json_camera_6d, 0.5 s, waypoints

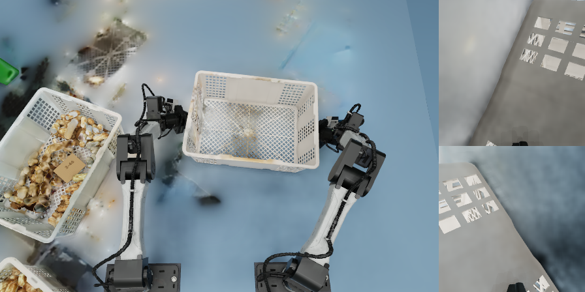R 345 -70 1124, -60 -29 75, 28 80 53, 0. L -98 -118 1134, 83 -18 53, 30 -66 -69, 0. Camera 1059, 1 -36 -93
{"right": {"position": [0.345, -0.070, 1.124], "rotation": [0.750, -0.525, 0.402, 0.276, 0.801, 0.531], "gripper": 0.000}, "left": {"position": [-0.098, -0.118, 1.134], "rotation": [-0.475, -0.728, 0.495, 0.297, -0.662, -0.688], "gripper": 0.000}}

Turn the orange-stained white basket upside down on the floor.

{"right": {"position": [0.312, -0.069, 1.096], "rotation": [0.676, -0.562, 0.476, 0.230, 0.775, 0.589], "gripper": 0.000}, "left": {"position": [-0.074, -0.111, 1.107], "rotation": [-0.388, -0.772, 0.503, 0.283, -0.620, -0.732], "gripper": 0.000}}
